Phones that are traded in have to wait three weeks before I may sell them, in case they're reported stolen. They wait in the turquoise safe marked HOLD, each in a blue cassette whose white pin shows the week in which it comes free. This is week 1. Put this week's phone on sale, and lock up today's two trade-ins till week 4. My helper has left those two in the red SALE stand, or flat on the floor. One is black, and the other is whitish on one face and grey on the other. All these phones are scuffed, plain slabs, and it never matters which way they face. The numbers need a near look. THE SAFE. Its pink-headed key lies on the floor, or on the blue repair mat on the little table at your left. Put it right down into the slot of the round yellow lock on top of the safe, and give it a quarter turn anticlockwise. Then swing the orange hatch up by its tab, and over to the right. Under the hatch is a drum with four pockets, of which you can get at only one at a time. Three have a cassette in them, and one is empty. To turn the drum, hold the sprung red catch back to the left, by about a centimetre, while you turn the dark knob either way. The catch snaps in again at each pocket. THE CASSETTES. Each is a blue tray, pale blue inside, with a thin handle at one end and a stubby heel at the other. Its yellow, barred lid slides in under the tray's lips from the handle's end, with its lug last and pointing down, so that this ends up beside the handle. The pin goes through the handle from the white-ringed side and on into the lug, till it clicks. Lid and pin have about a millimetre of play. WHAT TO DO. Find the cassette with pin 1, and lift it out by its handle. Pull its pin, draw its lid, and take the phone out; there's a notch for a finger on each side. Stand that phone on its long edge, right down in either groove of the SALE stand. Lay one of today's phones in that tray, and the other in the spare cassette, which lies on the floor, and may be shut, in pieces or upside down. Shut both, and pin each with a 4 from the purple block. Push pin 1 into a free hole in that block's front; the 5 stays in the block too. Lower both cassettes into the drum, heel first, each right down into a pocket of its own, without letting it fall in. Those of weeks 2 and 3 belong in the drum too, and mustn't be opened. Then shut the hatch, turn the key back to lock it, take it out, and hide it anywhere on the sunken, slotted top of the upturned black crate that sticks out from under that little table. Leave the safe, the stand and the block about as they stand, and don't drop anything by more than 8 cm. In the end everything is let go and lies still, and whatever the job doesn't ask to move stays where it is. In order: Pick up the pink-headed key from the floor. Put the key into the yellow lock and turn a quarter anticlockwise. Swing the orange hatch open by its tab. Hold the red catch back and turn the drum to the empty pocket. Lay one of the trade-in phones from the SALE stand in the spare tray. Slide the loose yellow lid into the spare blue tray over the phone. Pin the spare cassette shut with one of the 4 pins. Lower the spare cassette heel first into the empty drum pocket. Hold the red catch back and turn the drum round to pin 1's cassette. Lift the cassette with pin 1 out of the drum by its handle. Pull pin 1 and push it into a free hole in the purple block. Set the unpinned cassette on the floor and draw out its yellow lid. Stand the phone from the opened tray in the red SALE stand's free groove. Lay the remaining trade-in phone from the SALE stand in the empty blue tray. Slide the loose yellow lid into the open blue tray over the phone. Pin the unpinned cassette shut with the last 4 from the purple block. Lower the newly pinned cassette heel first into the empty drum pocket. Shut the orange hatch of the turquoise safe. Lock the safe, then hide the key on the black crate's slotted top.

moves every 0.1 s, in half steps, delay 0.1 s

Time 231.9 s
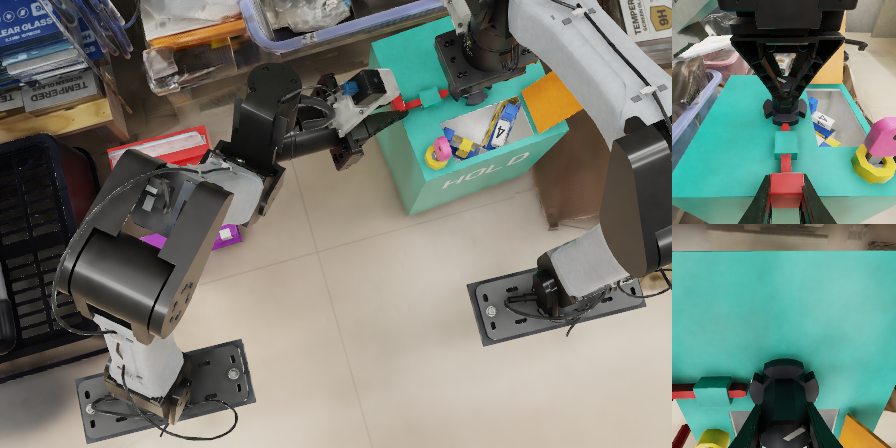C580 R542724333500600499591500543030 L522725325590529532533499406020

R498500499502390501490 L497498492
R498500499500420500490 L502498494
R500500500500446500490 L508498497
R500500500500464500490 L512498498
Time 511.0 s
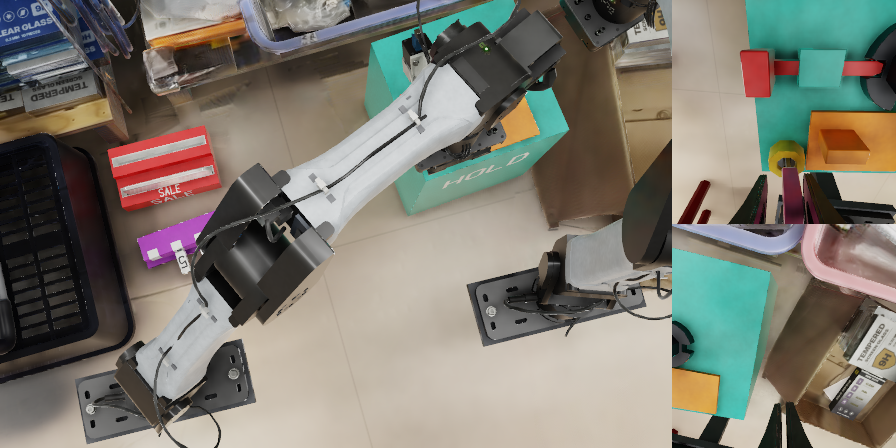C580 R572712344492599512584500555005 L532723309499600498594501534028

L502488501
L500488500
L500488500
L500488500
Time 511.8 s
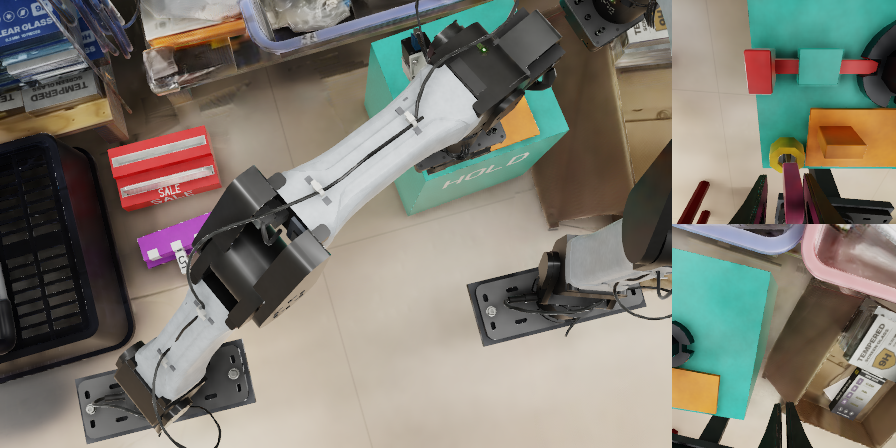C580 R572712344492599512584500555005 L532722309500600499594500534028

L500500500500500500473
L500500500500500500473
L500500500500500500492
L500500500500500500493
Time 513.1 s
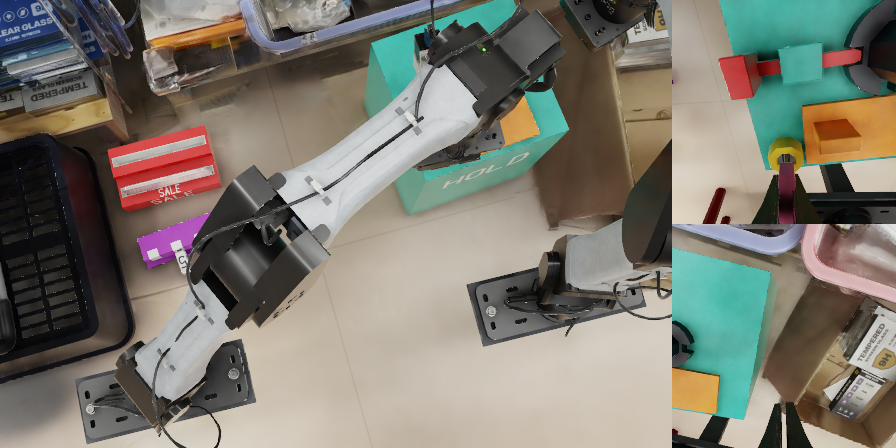C580 R572712344492599512584500555005 L532722309501600499599500513009

L500500500504652502492
L500500500504656502492
L500500500502660501492
L500500500502660501492
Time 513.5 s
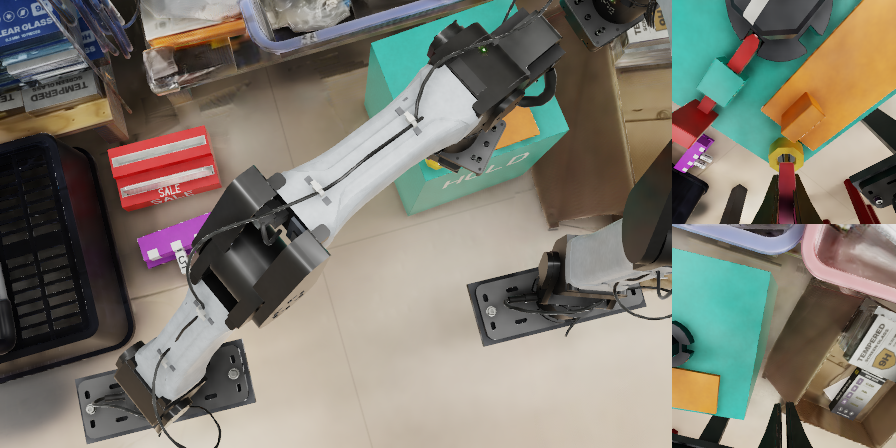C580 R572712344492599512584500555005 L531722309500600499584499446010

L502500501502632501492
L503500499502602501492
L503500499500580500492
L503500499500568500492
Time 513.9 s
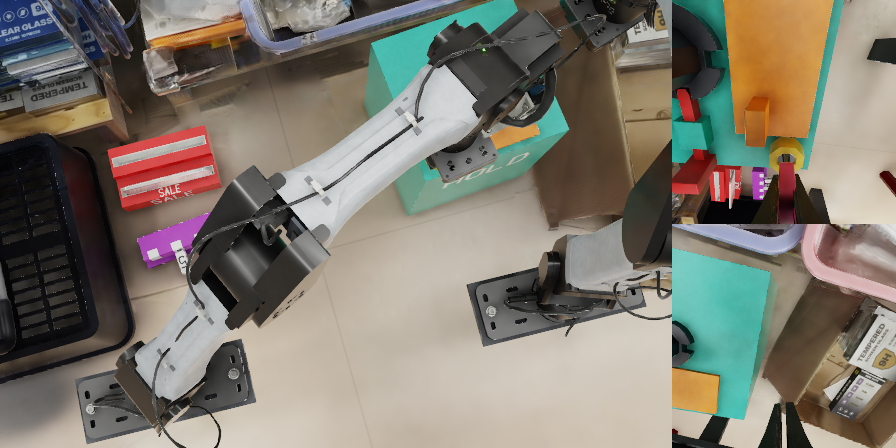C580 R572712344492599512584500555005 L531722310500600499537499407010

L503500499500548500492
L503500499500530500492
L503500499498498499492
L503500499498476499492
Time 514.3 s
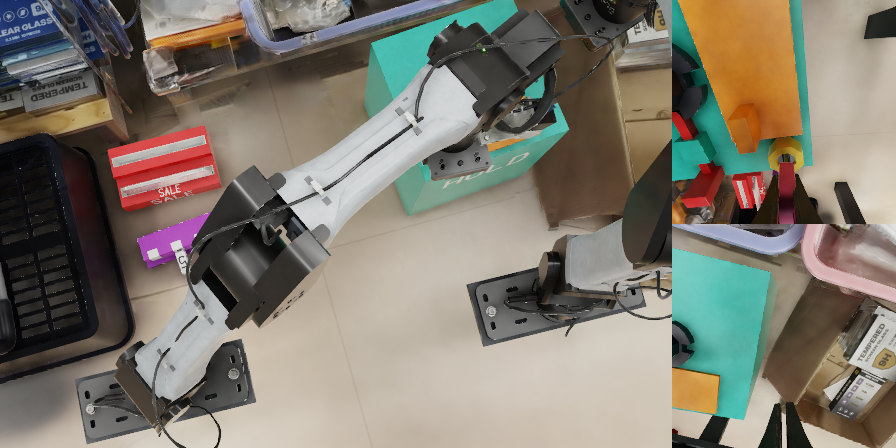C580 R572712344492599512584500555005 L531722310500600499520500402009

L503500499499478497492
L503500499499484497492
L503500499498490499492
L501500498498494499492
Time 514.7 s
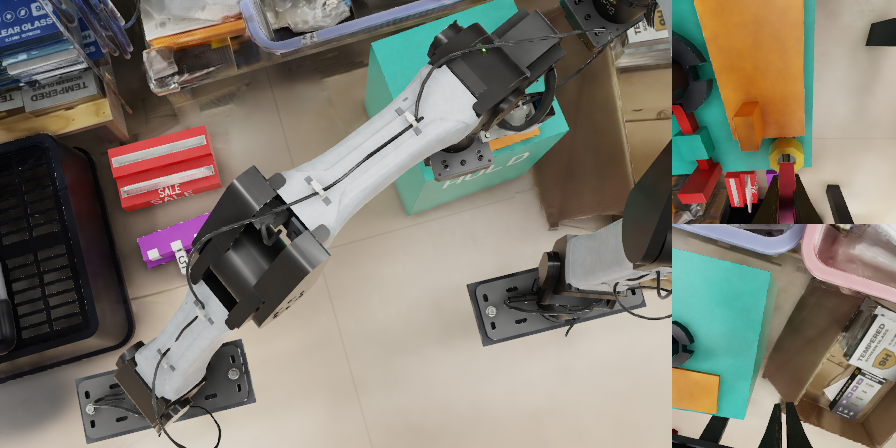C580 R572712344492599512584500555005 L531722310500600500527500404010

hold
hold
hold
L502494501
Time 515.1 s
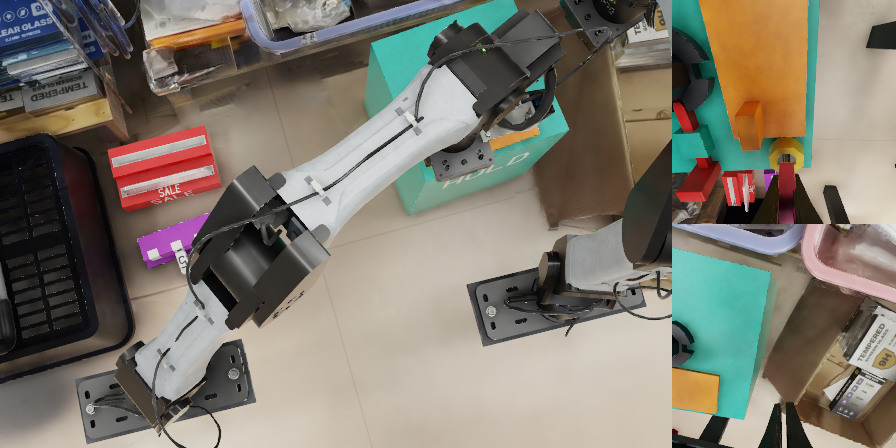C580 R572712344492599512584500555005 L531722310500600500529500404010

L504488502
L506480502
L507474505
L507468505
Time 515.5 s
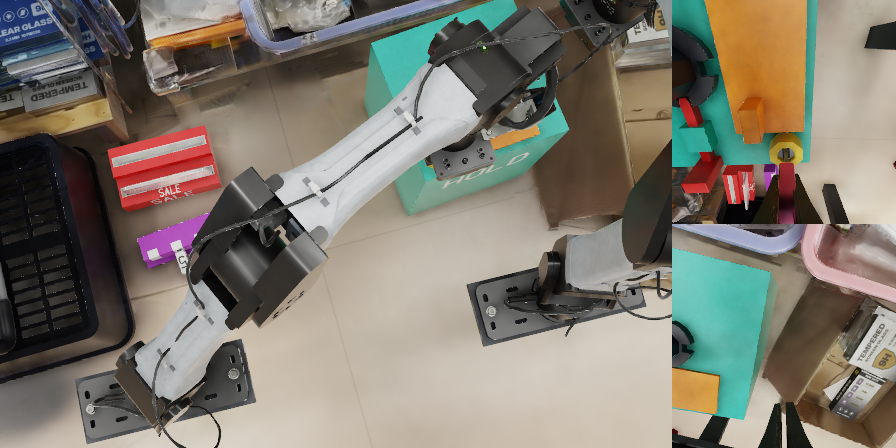C580 R572712344492599512584500555005 L531719310500600500530500405010

L506464502
L501454503
L496450500500498500492
L471472497506486500492
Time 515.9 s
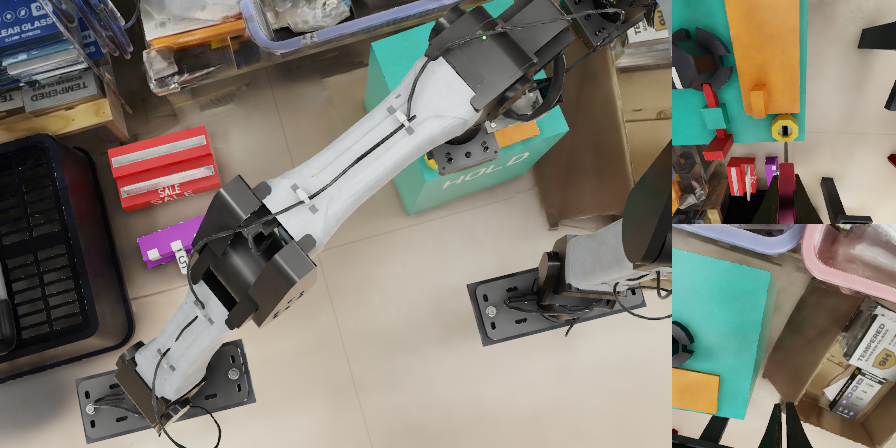C580 R572712344492599512584500555005 L531710309501600500530500405010

L446500495513474501492
L446510490509476504492
L434508492512472503492
L427516498516468502492
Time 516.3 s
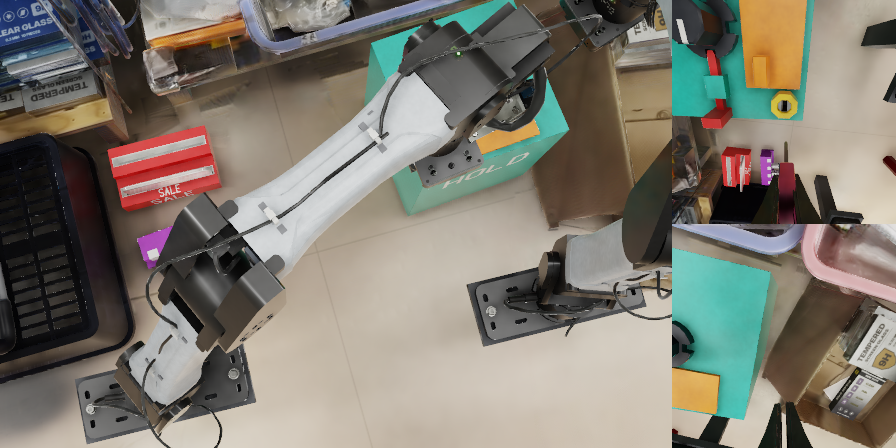C580 R572712344492599512584500555005 L525709307502600505538504408010

L422520495513468505492
L417520496515466506492
L415522495517464505492
L422522495515466506492
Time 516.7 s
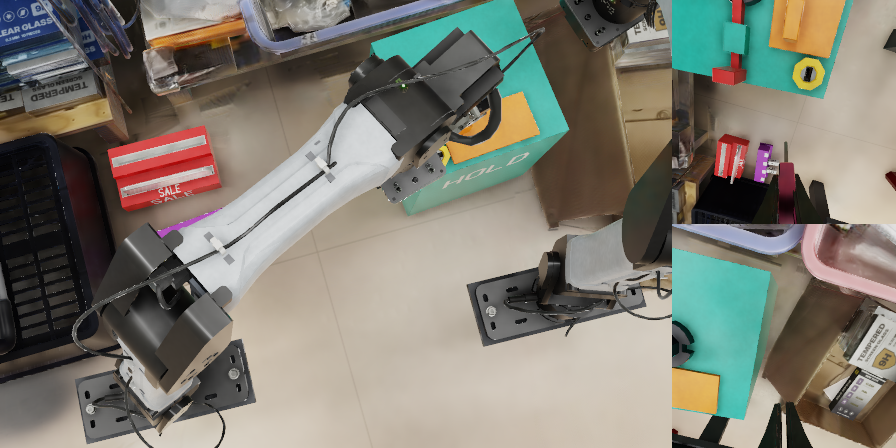C580 R572712344492599512584500555005 L514711305501599513552510415010

L419520497515464506492
L416524498517462505492
L420524495515466506492
L417522496517464507492
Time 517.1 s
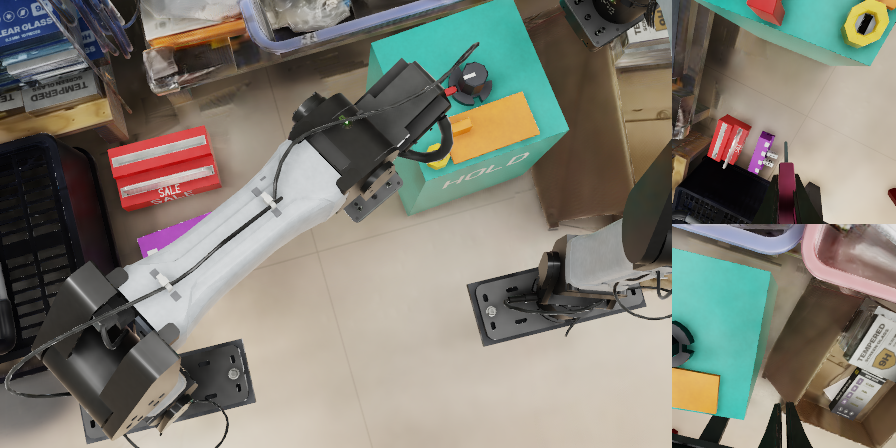C580 R572712344492599512584500555005 L502714302498598521566517426010

L415524497517464505492
L421524497515466506492
L417524496517464507492
L415526495518462508492
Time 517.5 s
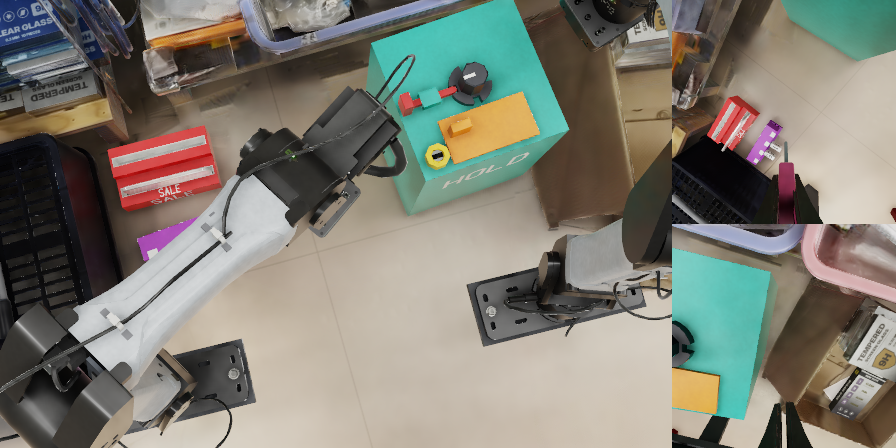C580 R572712344492599512584500555005 L490717300494596528577522440010

L421524493514466508492
L420522495517464507492
L415526495519460506492
L426522495515468506492
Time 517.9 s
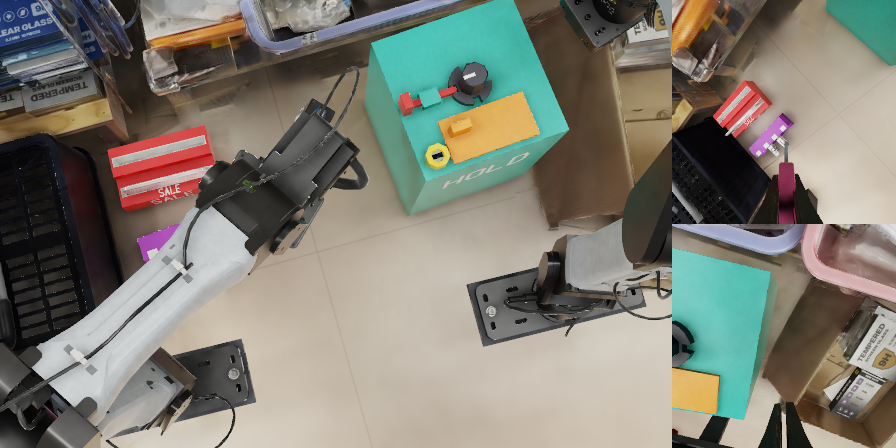C580 R572712344492599512584500555005 L479720298489593535586527457010

L424522494517464507492
L420524495518460508492
L409526490520452508492
L411524491520450508492
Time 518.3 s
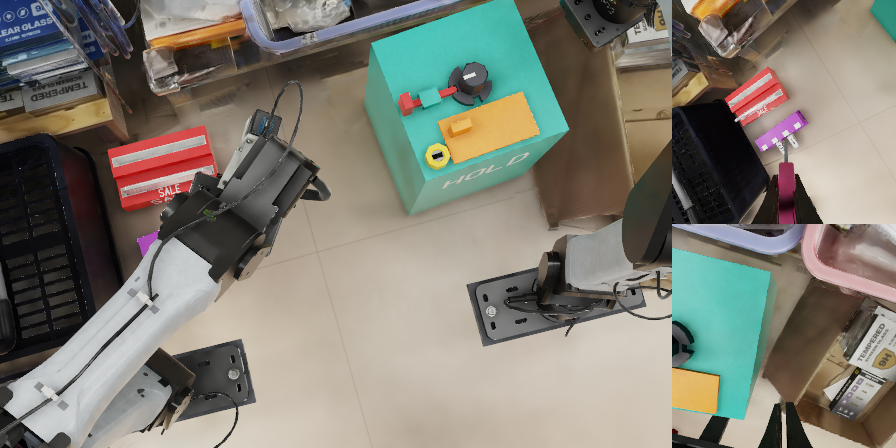C580 R572712344492599512584500555005 L468723296482590540593529476010

L414524492523448507492
L415524491523448507492
L415522491523448507492
L415520491523448507492
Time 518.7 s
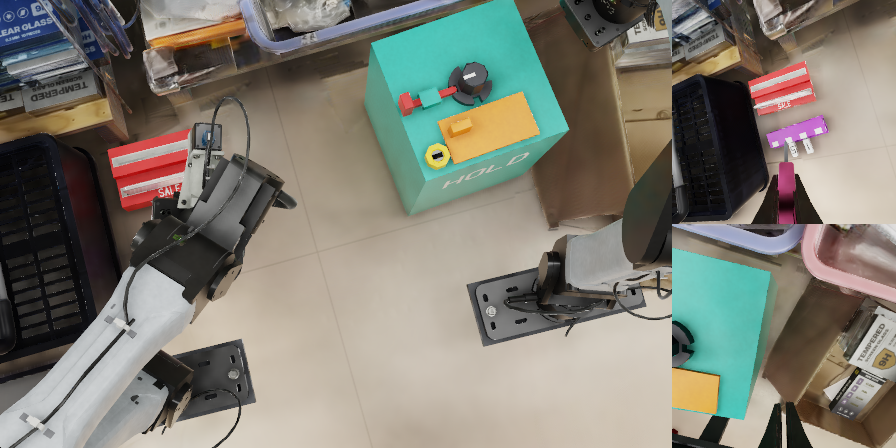C580 R572712344492599512584500555005 L456726295471585545595530504010

L416520489522448509492
L415522486520450508492
L416522484520450508492
L416520482520450508492
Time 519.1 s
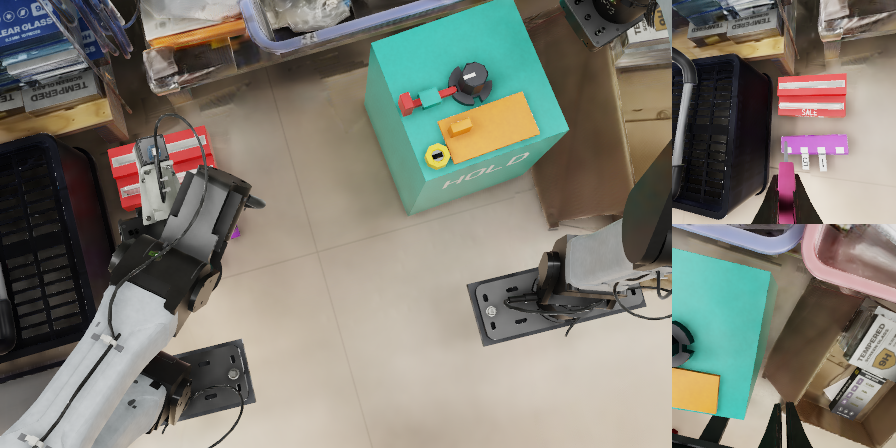C580 R572712344492599512584500555005 L444729293460579546590527533010

L417520481520450508492
L417522481518450508492
L416522478518450510492
L418522474516452509492
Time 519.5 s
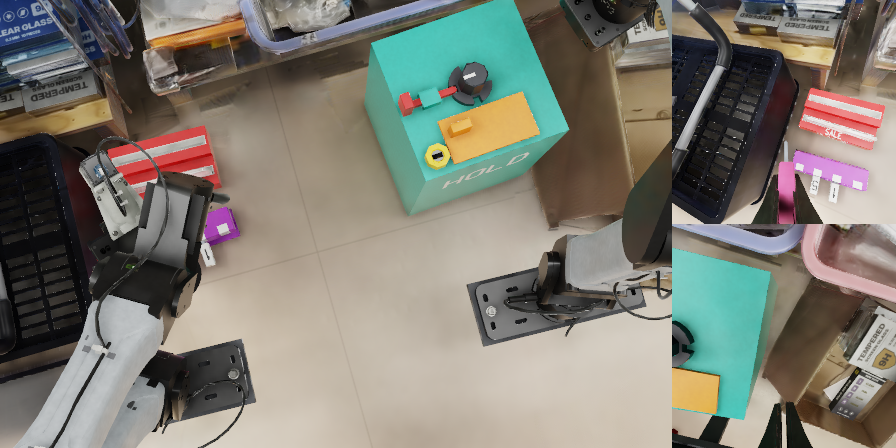C580 R572712344492599512584500555005 L433732292448573544578520559010

L418524472514452508492
L421524471512452507492
L422526469510452506492
L423530466508452506492
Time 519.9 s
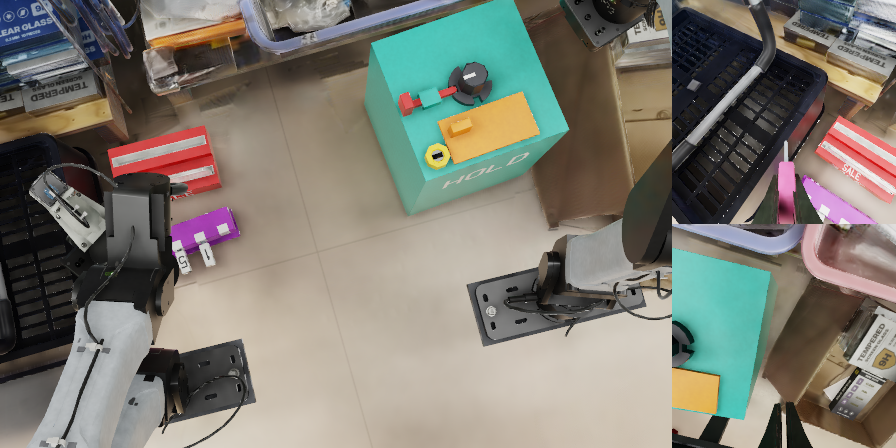C580 R572712344492599512584500555005 L421734291437567539560510580010

L424532464508454506492
L428532464507456505492
L451528467498468504492
L463534469497474503492
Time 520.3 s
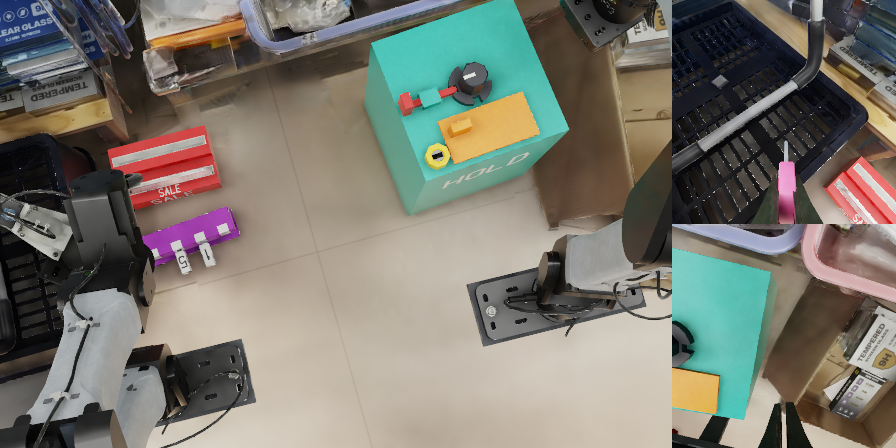C580 R572712344492599512584500555005 L409737289428563530538500592010

L468536474499478502492
L471538471495480502492
L483540469491486501492
L491538475490492502492
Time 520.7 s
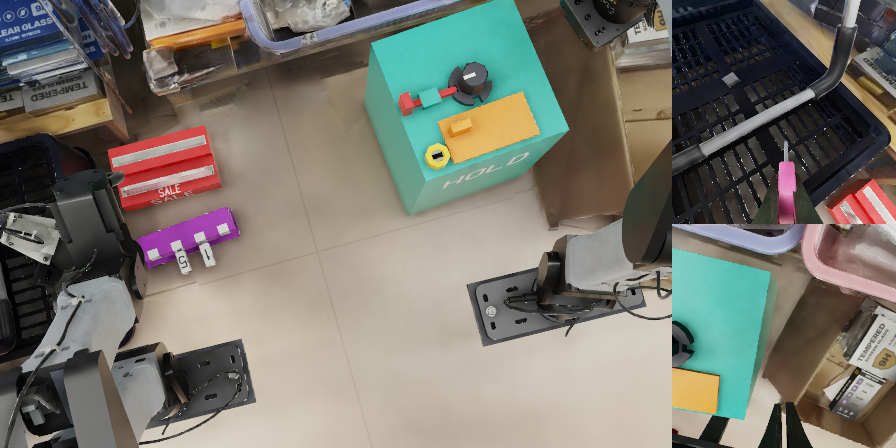C580 R572712344492599512584500555005 L404741288426562525529495596010

L495536476488494502492
L496534474487494501492
L495530476488494502492
L495530476490494502492
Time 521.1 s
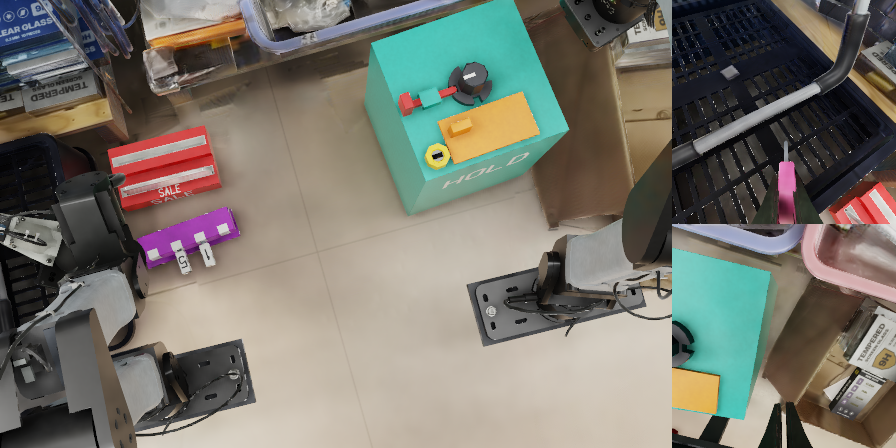C580 R572712344492599512584500555005 L404744288426562525528495596010

L496530474488494502492
L496526472488494502492
L496518474488496502492
L495514476488496502492
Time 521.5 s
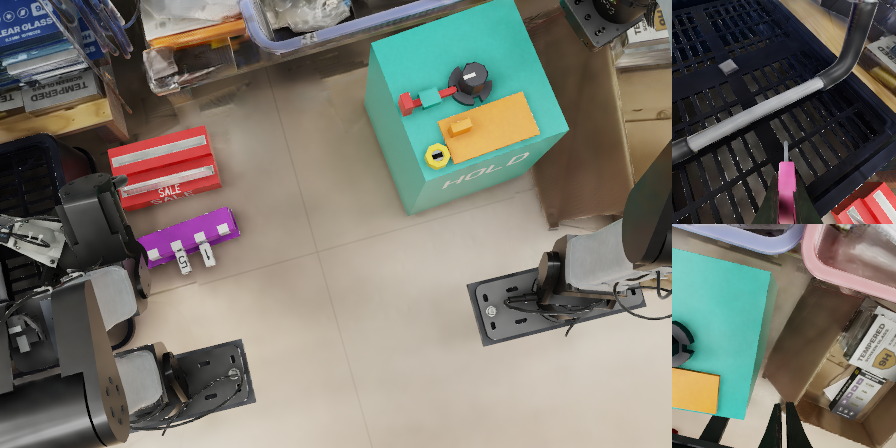C580 R572712344492599512584500555005 L404747288426562524527495596010

L494512478488496504492
L496512479490496504492
L496512479490496502492
L497508481490498502492
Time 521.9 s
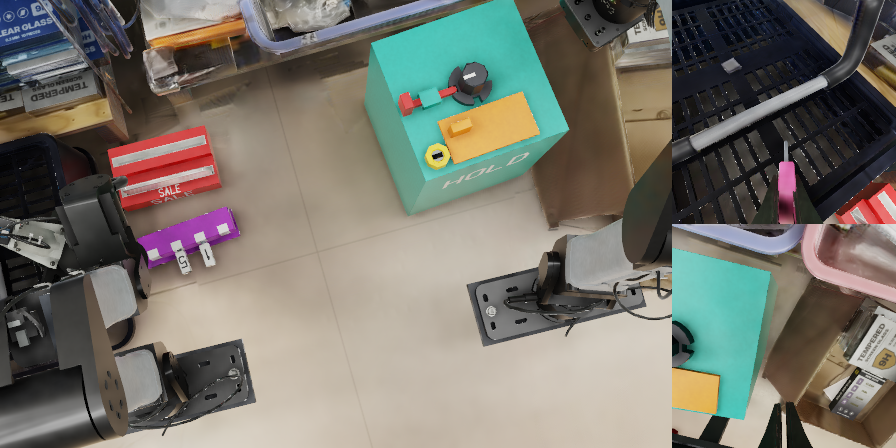C580 R572712344492599512584500555005 L404748287425562523526496596010

L496504488495498502492
L499502493
L500502496
hold
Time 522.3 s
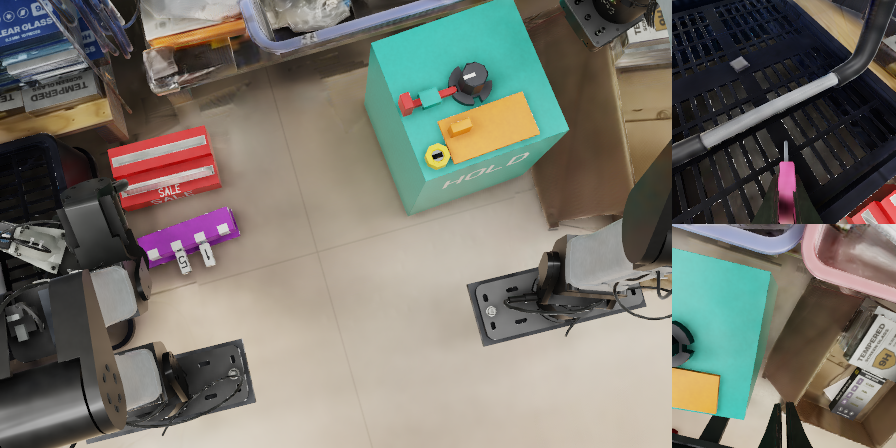C580 R572712344492599512584500555005 L404748285424562520525499597010

hold
hold
L500506500
L500512500
L500514500
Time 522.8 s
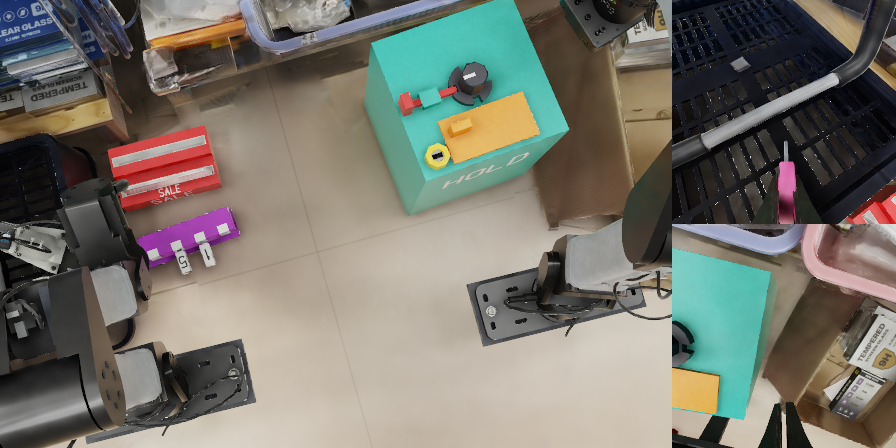C580 R572712344492599512584500555005 L403749285424562520525499597010

L501516498
L500516500
L500512500
L501508498
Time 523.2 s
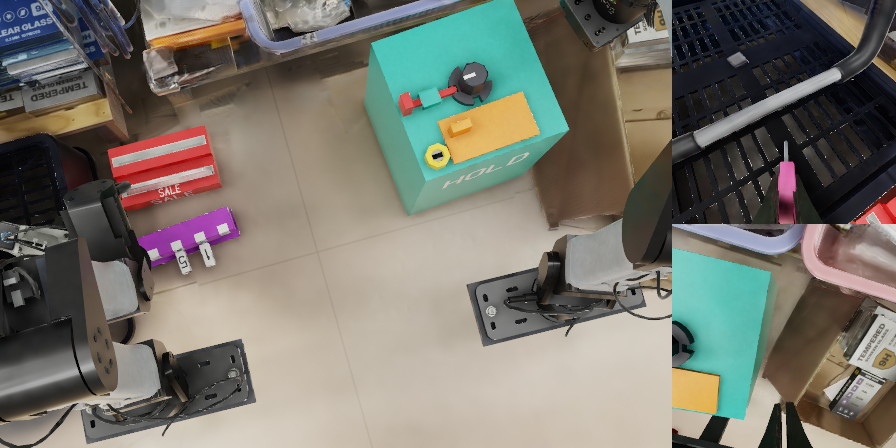C580 R572712344492599512584500555005 L403751285424562520525499597010

hold
hold
hold
L499500502500500500522
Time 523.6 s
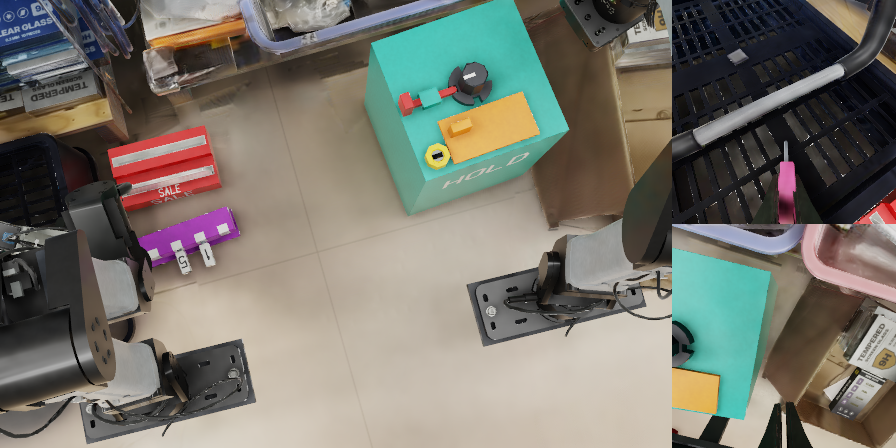C580 R572712344492599512584500555005 L403752285424562520525500597010

L499500502500500500522
L501500503500500500516
hold
hold
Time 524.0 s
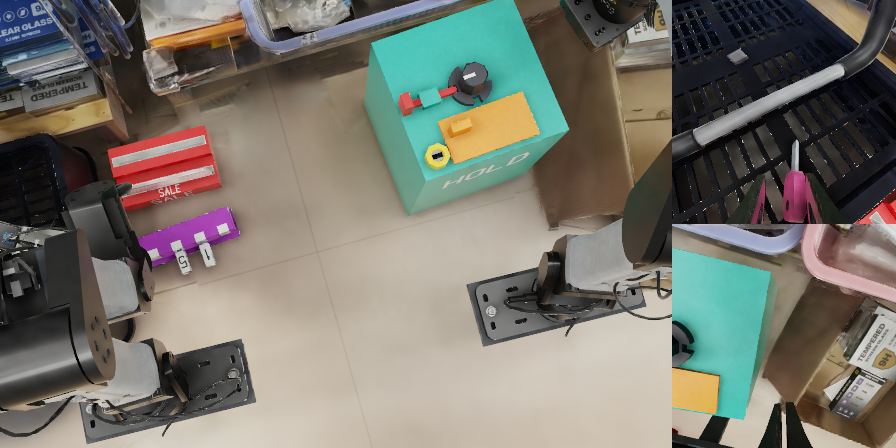C580 R572712344492599512584500555005 L403752285424562520525500597030

hold
hold
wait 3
L499484502
L499468502
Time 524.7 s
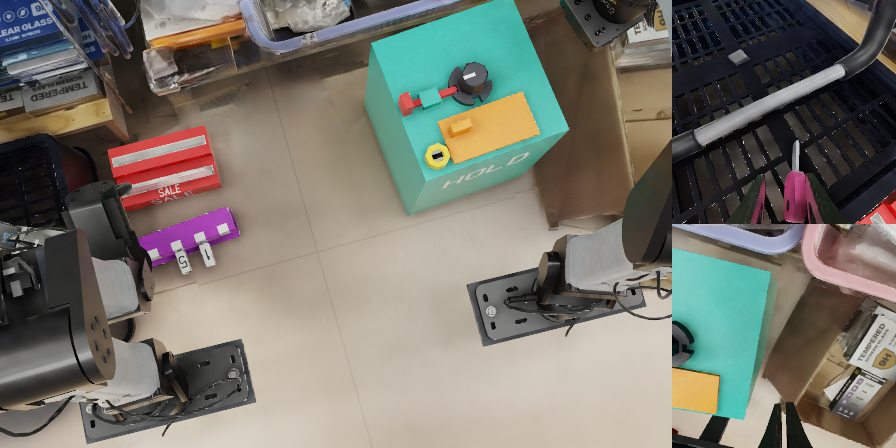C580 R572712344492599512584500555005 L404752284424563518525501597030

L508446518508500501500
L515432537512502503500
L541420556516500502500
L561410571518498503500
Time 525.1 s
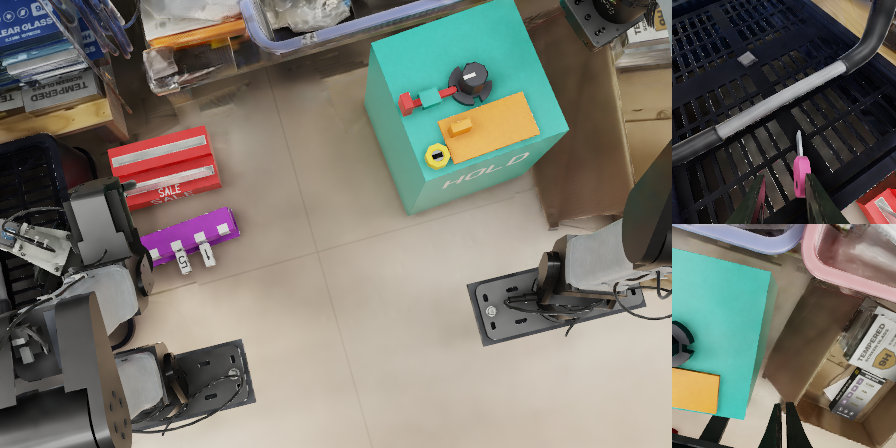C580 R572712344492599512584500555005 L407747283426565515527509596030

L543428563526492504500
L516452546532488502500
L501476518523488501500
L501484509513494501500
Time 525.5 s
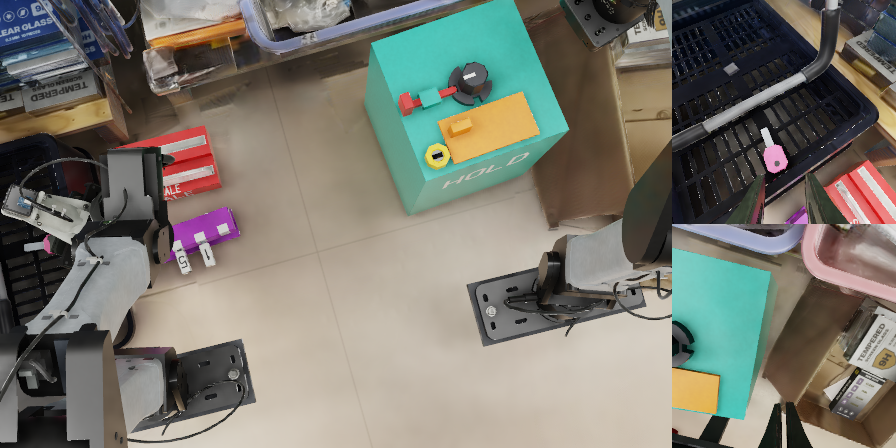C580 R572712344492599512584500555005 L413738290425564518527505596030

L502486512511498500500
L502486512511498500500
L502488512508500501500
L501492509
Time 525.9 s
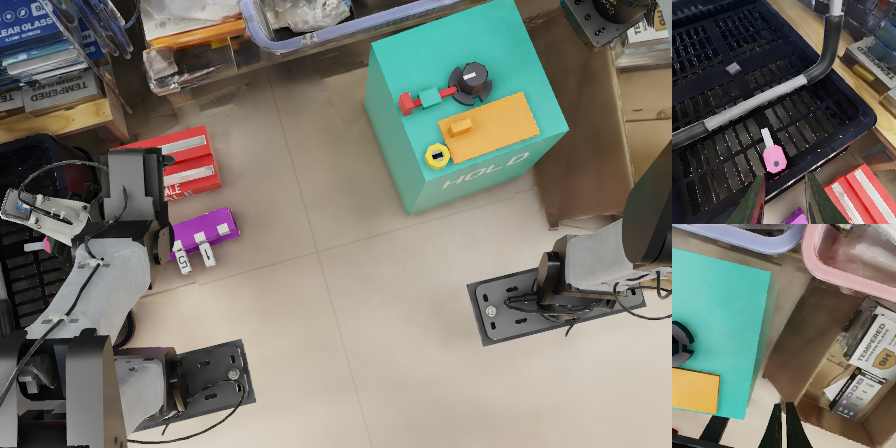C580 R572712344492599512584500555005 L413737291425563519525501597030

L500496504
hold
hold
hold
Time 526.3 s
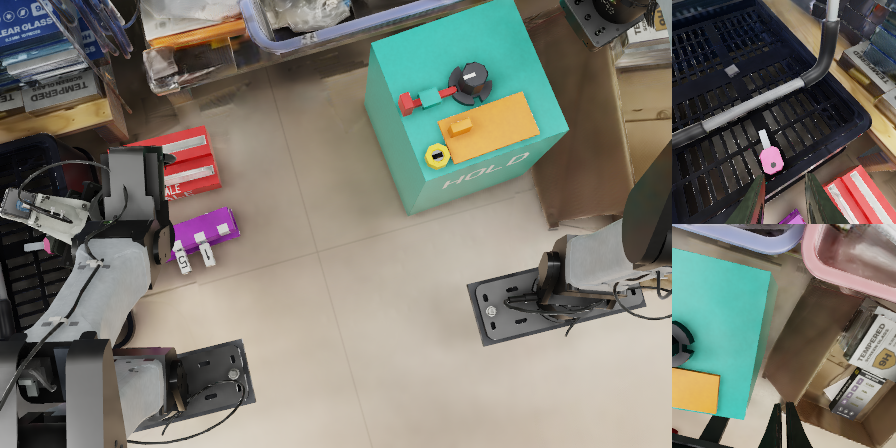C580 R572712344492599512584500555005 L413737291424562519525500597030

hold
hold
hold
hold
